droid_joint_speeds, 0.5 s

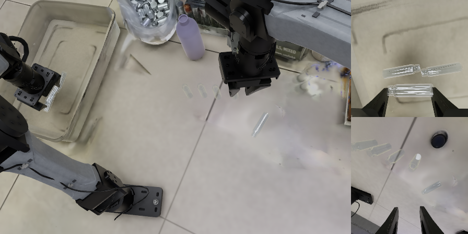R joints 48 119 106 -75 -18 34, 238 28 122, -20 23 -95, 21 -94 -28, 33. L joints 41 105 69 -43 -7 -27, 265 568 49, 7 22 -97, 93 -37 -2, 64. Camera -8 -12 696, 30 28 -91, 10 -96 -26

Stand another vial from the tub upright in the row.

[0.25, -0.03, -0.17, 0.01, 0.47, -1.42, 0.64, 0.02, 0.58, 0.52, 0.03, 0.00, 0.01, 0.41]
